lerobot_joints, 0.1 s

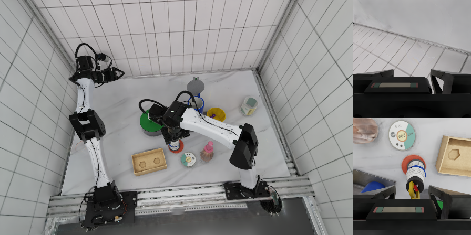R joints 57 113 108 -83 7 41, 226 6 162, 13 -2 -99, -28 96 -6, 60. L joints 10 150 150 -49 46 0, 630 295 163, 57 -62 -53, 33 77 -55, 66. Camera -121 13 933, 50 -2 -86, -7 -100 -2
{"right_j1.pos": 57.2, "right_j2.pos": 112.6, "right_j3.pos": 108.2, "right_j4.pos": -82.6, "right_j5.pos": 7.3, "right_j6.pos": 40.6, "right_grip.pos": 63, "left_j1.pos": 10.4, "left_j2.pos": 149.9, "left_j3.pos": 149.6, "left_j4.pos": -49.4, "left_j5.pos": 45.5, "left_j6.pos": -0.2, "left_grip.pos": 70}

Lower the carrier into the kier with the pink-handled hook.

{"right_j1.pos": 67.1, "right_j2.pos": 93.8, "right_j3.pos": 90.8, "right_j4.pos": -71.4, "right_j5.pos": 25.3, "right_j6.pos": 52.2, "right_grip.pos": 49, "left_j1.pos": 10.4, "left_j2.pos": 149.9, "left_j3.pos": 149.6, "left_j4.pos": -49.4, "left_j5.pos": 45.5, "left_j6.pos": -0.2, "left_grip.pos": 70}
